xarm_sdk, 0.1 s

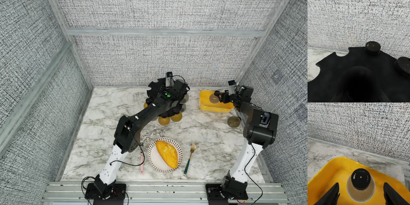R 578 -409 137, 86 30 -41, 32 -95 0, 68. L 518 -11 252, 91 16 -39, 17 -98 0, 38. Camera -126 66 888, 63 0 -77, 0 -100 0
right.set_servo_cartesian([577.6, -409.3, 136.7, -179.7, -65.7, 18.7])
right.set_gripper_position(616)
left.set_servo_cartesian([518.2, -11.3, 251.6, -179.7, -66.9, 9.7])
left.set_gripper_position(342)

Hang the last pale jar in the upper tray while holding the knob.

right.set_servo_cartesian([577.1, -408.5, 135.7, -179.3, -65.6, 18.4])
right.set_gripper_position(620)
left.set_servo_cartesian([519.4, -14.2, 248.8, -180.7, -66.3, 10.5])
left.set_gripper_position(291)
